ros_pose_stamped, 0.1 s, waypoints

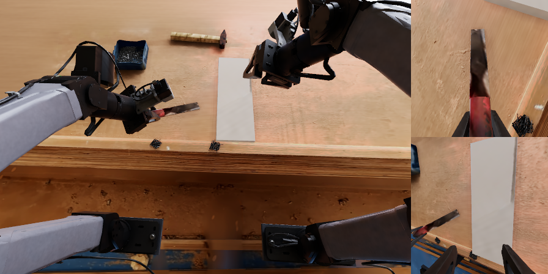R 377 -99 144, 27 44 -86, 0 -89 -46, 53. L 306 167 65, 32 -40 -86, -89 -43 -13, 23. Camera 55 0 548, 36 4 -93, 4 -100 -3
right_pose: {position: {x: 0.3765, y: -0.0988, z: 0.1439}, orientation: {x: -0.963, y: 0.030, z: -0.131, w: 0.235}}
right_gripper: {position: 0.0534}
left_pose: {position: {x: 0.3056, y: 0.1673, z: 0.0651}, orientation: {x: 0.807, y: -0.527, z: 0.252, w: 0.084}}
left_gripper: {position: 0.0234}

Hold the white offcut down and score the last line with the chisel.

right_pose: {position: {x: 0.3605, y: -0.0975, z: 0.1479}, orientation: {x: -0.964, y: 0.025, z: -0.102, w: 0.243}}
right_gripper: {position: 0.0548}
left_pose: {position: {x: 0.3551, y: 0.1795, z: 0.0651}, orientation: {x: 0.769, y: -0.494, z: 0.368, w: 0.168}}
left_gripper: {position: 0.0000}
